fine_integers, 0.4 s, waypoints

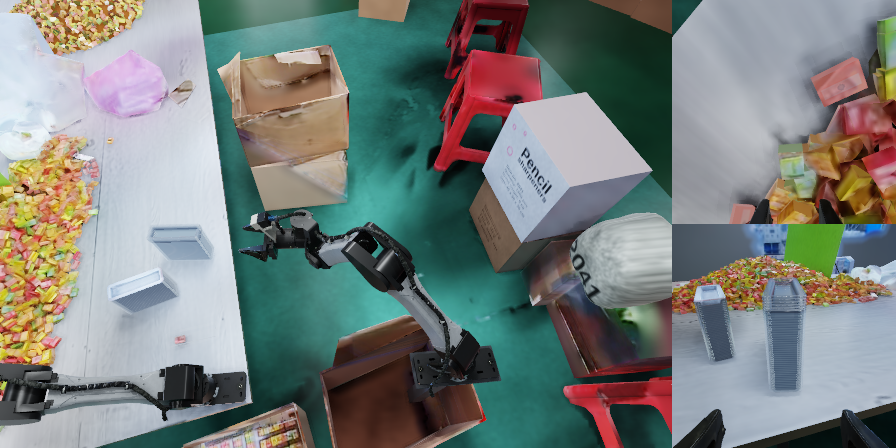R 368 207 98, 9 100 -3, 100 -9 -2, 70. L -33 800 47, 0 -1 -100, 47 89 -1, 28. Camera -146 -20 990, 52 -3 -86, -9 -100 -2
36805,20743,9846,-13063,-11663,-12448,6977,-3310,80005,4720,7516,30457,-177,2822

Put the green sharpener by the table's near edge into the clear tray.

36803,20743,9837,-13058,-11663,-12452,7040,-4199,80084,1386,6266,30709,-244,2796
